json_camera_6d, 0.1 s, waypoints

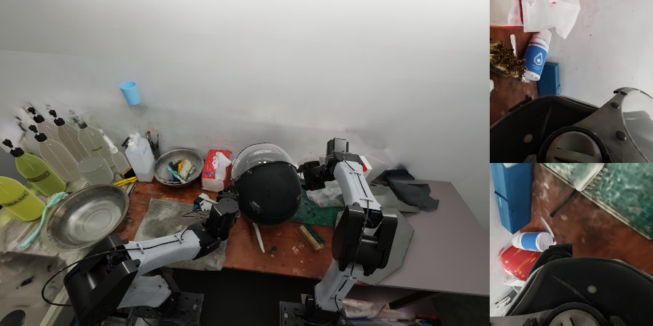R 209 63 839, -47 23 85, 19 97 -15, 47. L -48 108 785, 14 -51 85, 2 -85 -52, 47. Camera 837, 3 -68 -73
{"right": {"position": [0.209, 0.063, 0.839], "rotation": [0.862, -0.088, 0.499, 0.188, 0.970, -0.153], "gripper": 0.047}, "left": {"position": [-0.048, 0.108, 0.785], "rotation": [-0.990, -0.089, 0.108, 0.020, -0.854, -0.519], "gripper": 0.047}}

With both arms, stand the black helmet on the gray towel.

{"right": {"position": [0.160, 0.035, 0.797], "rotation": [0.843, -0.120, 0.524, 0.172, 0.984, -0.052], "gripper": 0.004}, "left": {"position": [-0.074, 0.090, 0.746], "rotation": [-0.977, -0.058, 0.206, -0.073, -0.816, -0.573], "gripper": 0.003}}
